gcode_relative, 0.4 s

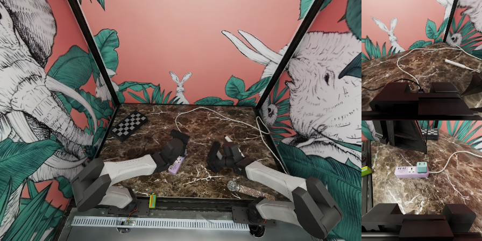R 223 -96 58, 31 69 -65, 91 -42 -2, 36. L 295 52 138, 84 -38 -38, -42 -91 -2, 12. Camera -134 48 852, 65 4 -76, 7 -100 1

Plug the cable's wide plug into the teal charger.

T1 G91 G1 X0.0 Y0.0 Z0.0 A0.0 B0.0 C0.0 S35.7
T2 G91 G1 X-0.3 Y-0.5 Z-1.8 A0.0 B0.0 C0.0 S0.0
